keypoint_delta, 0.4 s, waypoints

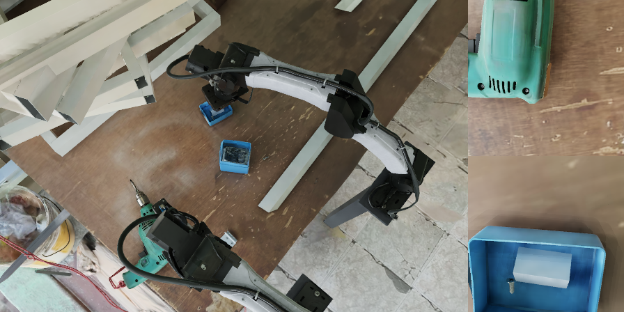R -33 1055 446, -15 98 9, 84 8 54, 5. L -105 946 66, -27 95 18, 77 10 63, 27. Camera 1135, 0 96 27, 100 0 0

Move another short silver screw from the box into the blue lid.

R493549510522504491516502484 L504499545503503489498496519
